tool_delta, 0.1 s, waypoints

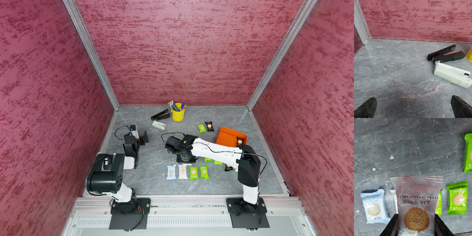R 64 781 344, 9 97 22, 99 -8 -7, 39. L -244 778 526, -5 28 96, 100 -5 7, 92. Camera 893, 1 77 64, 100 -1 0

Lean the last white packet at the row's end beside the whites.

R485449507504500501498 L500500500500500500501
